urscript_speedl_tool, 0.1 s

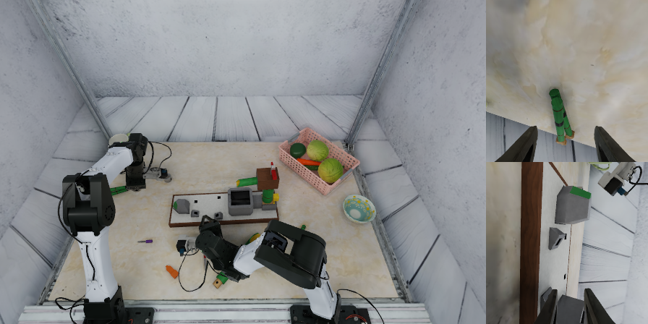R -133 808 416, -37 33 87, -9 -94 32, 26. L -429 819 590, -31 94 15, 21 23 -95, 58. Camera 881, 0 76 65, 100 0 0

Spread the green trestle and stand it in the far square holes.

speedl(in_tool([0.000, 0.000, 0.000, 0.00, 0.00, 0.00]), a=5) # right
rq_move(184) # right
speedl(in_tool([-0.004, -0.003, 0.000, 0.00, 0.00, 0.00]), a=5) # left
rq_move(94) # left
